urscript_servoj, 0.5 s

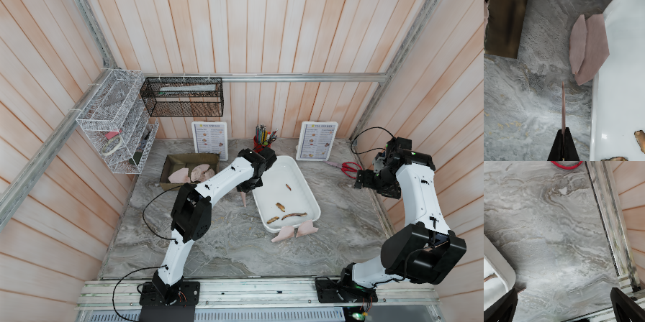R joints -21 87 85 -73 0 0, 294 -415 199, 24 -9 -97, -36 -93 0, 94. L joints -42 124 115 -74 -18 -55, 365 40 120, 28 17 -94, 24 -97 -10, 3. Camera -110 52 879, 63 0 -78, -1 -100 -1
servoj([-0.3605, 1.5130, 1.4832, -1.2801, 0.0073, 0.0049]) # right
rq_move(1) # right
servoj([-0.7416, 2.1689, 2.0005, -1.2944, -0.3215, -0.9620]) # left
rq_move(247) # left

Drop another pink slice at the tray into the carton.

rq_move(0) # right
servoj([-0.3040, 1.9795, 1.9925, -1.2434, -0.0021, -0.4735]) # left
rq_move(255) # left
